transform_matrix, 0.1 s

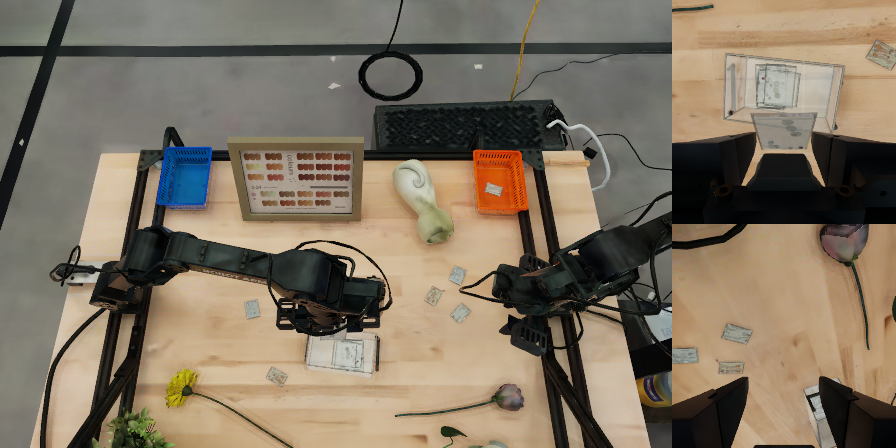R -71 -308 165, -15 31 -94, -92 30 24, 49. L -83 8 138, -10 -13 -99, 1 99 -13, 46. Camera -275 -10 1047, 40 2 -91, 1 -100 -1
right matrix: -0.359 -0.922 -0.148 -0.071 -0.901 0.301 0.311 -0.308 -0.242 0.245 -0.939 0.165; gripper: 0.049
left matrix: -0.995 0.011 -0.098 -0.083 0.023 0.991 -0.131 0.008 0.095 -0.133 -0.987 0.138; gripper: 0.046

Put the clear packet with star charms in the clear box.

right matrix: -0.359 -0.922 -0.146 -0.071 -0.901 0.302 0.311 -0.308 -0.242 0.244 -0.939 0.165; gripper: 0.048
left matrix: -0.991 0.040 -0.129 -0.092 0.060 0.986 -0.153 -0.003 0.121 -0.159 -0.980 0.139; gripper: 0.003
